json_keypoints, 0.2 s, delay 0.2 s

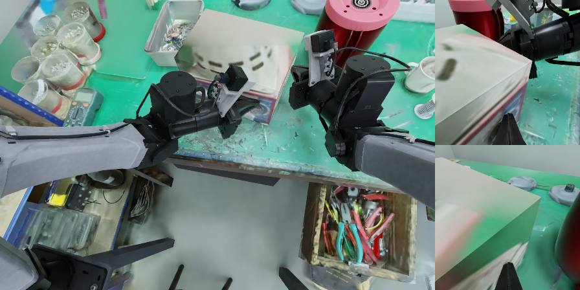R 548 -123 102, 80 49 -33, 52 -85 -1, 0. L 440 -41 110, 54 -79 -30, -82 -57 -1, 0. Camera 193 -56 517, 32 17 -93, 21 -97 -10
{"right": {"points": [451.3, -182.0, 142.1, 542.3, -114.1, 102.1, 552.7, -131.2, 101.9]}, "left": {"points": [375.1, 53.0, 145.5, 431.8, -47.0, 109.6, 448.3, -35.7, 109.8]}}

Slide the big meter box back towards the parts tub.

{"right": {"points": [447.8, -166.0, 148.5, 531.3, -87.4, 111.8, 543.6, -103.1, 111.4]}, "left": {"points": [383.0, 55.2, 143.0, 446.9, -40.1, 106.5, 462.6, -27.7, 106.9]}}
